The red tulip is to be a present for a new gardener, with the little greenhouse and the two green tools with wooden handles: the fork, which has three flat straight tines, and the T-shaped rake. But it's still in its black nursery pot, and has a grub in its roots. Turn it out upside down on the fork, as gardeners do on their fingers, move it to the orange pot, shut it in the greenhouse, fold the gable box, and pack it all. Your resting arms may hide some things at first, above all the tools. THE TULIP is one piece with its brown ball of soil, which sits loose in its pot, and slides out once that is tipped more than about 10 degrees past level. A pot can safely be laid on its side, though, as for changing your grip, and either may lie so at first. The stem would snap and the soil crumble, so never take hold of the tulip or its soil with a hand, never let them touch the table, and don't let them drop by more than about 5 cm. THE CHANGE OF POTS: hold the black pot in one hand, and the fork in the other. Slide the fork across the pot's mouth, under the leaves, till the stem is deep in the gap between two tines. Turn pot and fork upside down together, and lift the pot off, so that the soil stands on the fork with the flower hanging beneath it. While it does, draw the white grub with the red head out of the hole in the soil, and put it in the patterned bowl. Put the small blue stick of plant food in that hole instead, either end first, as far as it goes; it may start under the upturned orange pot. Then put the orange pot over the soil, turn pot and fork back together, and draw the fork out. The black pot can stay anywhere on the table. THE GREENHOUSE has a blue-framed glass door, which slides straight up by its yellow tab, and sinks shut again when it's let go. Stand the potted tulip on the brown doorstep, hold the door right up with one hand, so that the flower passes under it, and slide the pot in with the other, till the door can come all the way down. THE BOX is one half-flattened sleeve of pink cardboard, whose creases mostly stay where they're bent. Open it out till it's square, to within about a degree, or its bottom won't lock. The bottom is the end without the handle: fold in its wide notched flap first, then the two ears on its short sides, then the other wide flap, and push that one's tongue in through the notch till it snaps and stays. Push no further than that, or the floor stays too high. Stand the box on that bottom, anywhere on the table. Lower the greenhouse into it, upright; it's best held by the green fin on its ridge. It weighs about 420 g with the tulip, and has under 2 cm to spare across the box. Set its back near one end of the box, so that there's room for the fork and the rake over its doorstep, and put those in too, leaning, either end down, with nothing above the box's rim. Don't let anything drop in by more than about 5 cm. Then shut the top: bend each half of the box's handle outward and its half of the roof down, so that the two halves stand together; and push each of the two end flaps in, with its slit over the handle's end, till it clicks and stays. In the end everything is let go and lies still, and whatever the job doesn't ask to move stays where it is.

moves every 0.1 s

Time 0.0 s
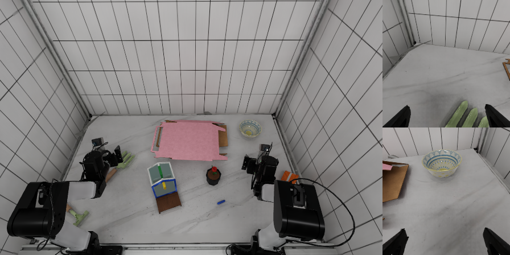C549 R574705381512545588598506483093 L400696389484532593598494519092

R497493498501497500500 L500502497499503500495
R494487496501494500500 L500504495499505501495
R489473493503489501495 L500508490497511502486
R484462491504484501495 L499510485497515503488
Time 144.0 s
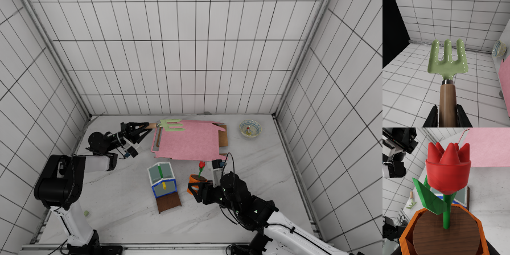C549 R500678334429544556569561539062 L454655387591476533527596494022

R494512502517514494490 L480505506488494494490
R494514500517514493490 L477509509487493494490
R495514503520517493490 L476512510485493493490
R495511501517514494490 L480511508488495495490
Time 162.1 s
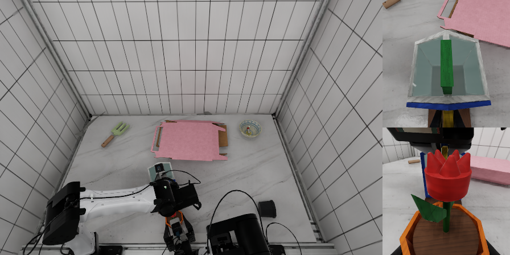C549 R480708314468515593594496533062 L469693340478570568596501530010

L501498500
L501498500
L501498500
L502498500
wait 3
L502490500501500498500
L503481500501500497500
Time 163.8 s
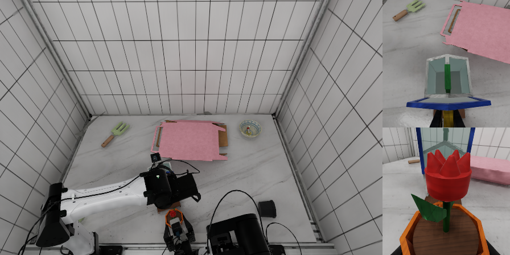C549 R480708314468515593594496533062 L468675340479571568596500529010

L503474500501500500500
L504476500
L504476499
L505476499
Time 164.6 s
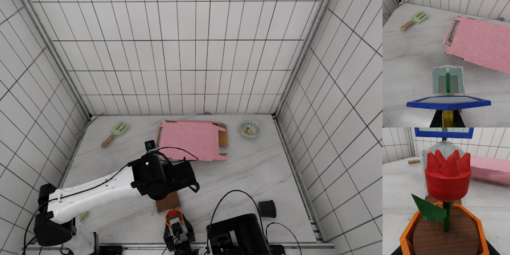C549 R480708314468515593594496533062 L467658340480571568596499529010

L506502501
L505508502500499502500
L504510503
L504509503
L505509503
L505509502
L505509502
L505509503
L505509503
L505510502
L505509502
L505509502
L505509503
L505509503
L505509503
L505509502
R501502505500501499490 L505509502
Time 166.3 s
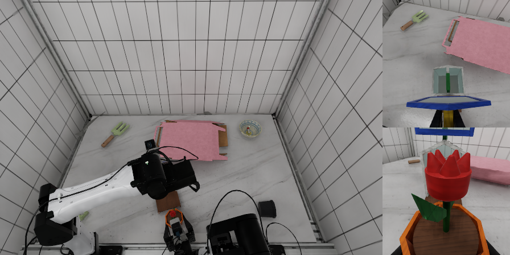C549 R480708314468515593594496533062 L468657340480571568596499529010

R502504511501502498490 L505509502
R496502519 L504508502
R489500525500501501490 L503507502
R482496527 L503507502
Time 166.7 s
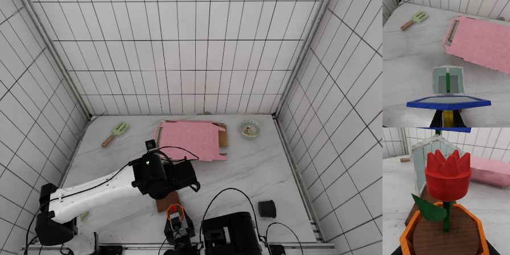C549 R481710321473515595595491528062 L468658340480571568596499529010

R477494527499498504490 L503507502
R475494526499497504490 L503507502
R474494525499496505490 L503507502
R477496522499495504490 L503507502
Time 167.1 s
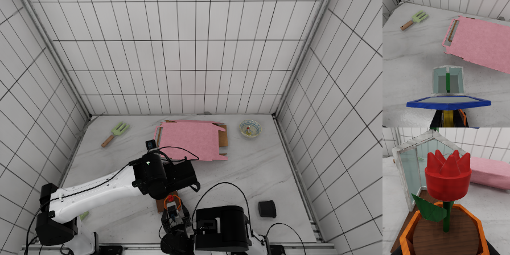C549 R477710331476516596596491526062 L468658340480571567596500529010

R478497520500495504490 L503506502
R481496512500495504490 L502504502
R482496510500495505490
R484496509500495505490
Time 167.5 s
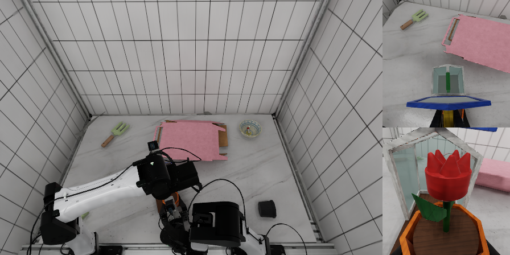C549 R475711335475516596596491526062 L469660340479571567595501530010

R484497508500495505490
R486499507500496505490
R487501505500496504490
R488502503500496504490
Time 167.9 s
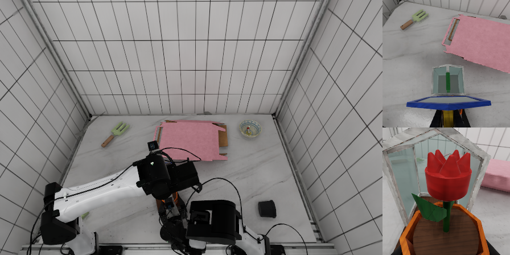C549 R474712338475515596596493526062 L469660340478571567595501530010

R489504502500495503490
R490505501499495502490
R488504499499495501490
R487503497498494500490
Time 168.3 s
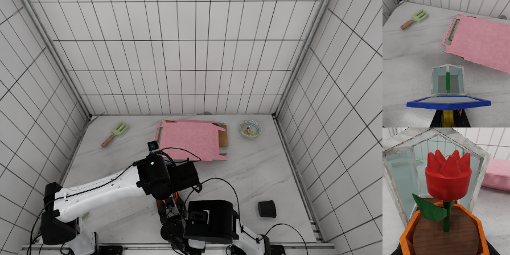C549 R473712338475514596596495526062 L469660340478571567595501530010

R488503497498494500490
R489503497498494500490
R490503497499495500490
R490503497499495500490
R490503498499495500490
R490503498498495500490
R490503498498495500490
R490503498499495500490
R490503498499495500490
R490503498499495500490
R490503498498495500490
R490503498498495500490
R490503498499495500490
R490503498499495500517
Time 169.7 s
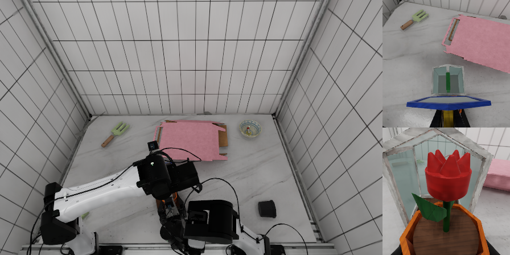C549 R473712338475514596596495526062 L469660340478571567595501530010

R490503498499495500517
R490503498499495500515
R491502498499495500500
R491502498499495500500
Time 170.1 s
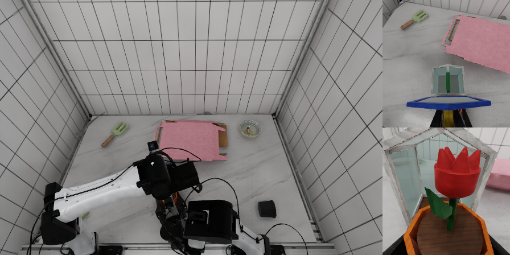C549 R472713338474514595596495527077 L469660340478571567595501530010

R491502498499496500500
R493501493499496500500
R495500489499496500500
R499498480499496501500
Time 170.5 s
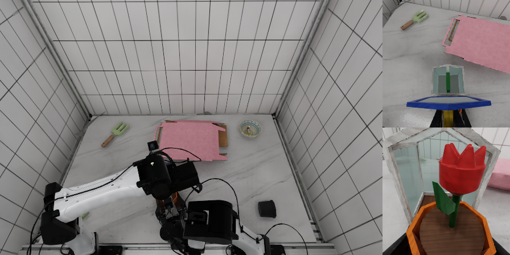C549 R472713337473515595596494529077 L469660340478571567595500530010

R503496473499497501500
R505493475
R505490480499500504495
R505491484499501504495
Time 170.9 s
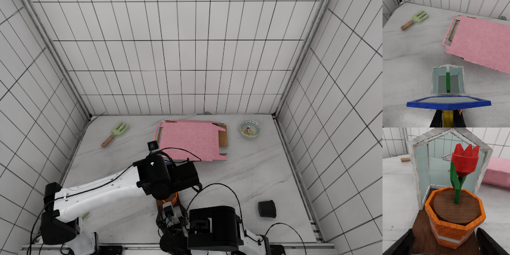C549 R473713330471516594595493531074 L469660340478570568595500530010

R505494485499501504500
R504496487499500503500
R504497490498500504487
R503498492497500504487
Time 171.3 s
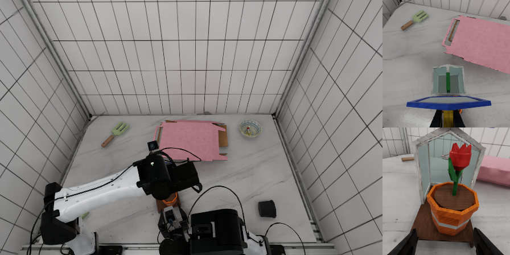C549 R475713326471516594595493530064 L469660340478570568595500530010

R501499493496500505478
R500501494496500505484
R500502495496500505478
R499501496496500505486
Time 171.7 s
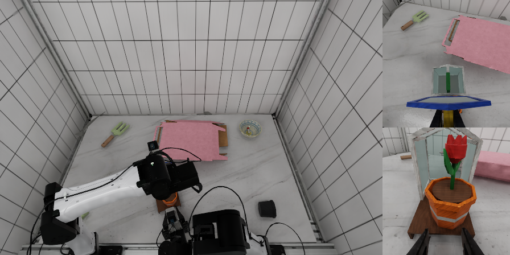C549 R476714325472518594595495530035 L469660340478570568595500530010

R498500496497500505488
R496498496497500505494
R495496496498499505500
R495494496499499504500
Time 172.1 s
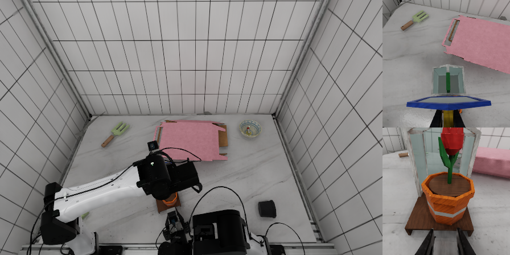C549 R476716325472520594596496529026 L469660340478570568595500530010

R494493497499499504500
R494493497499499504500
R494493497499499505500
R494492497499499505500
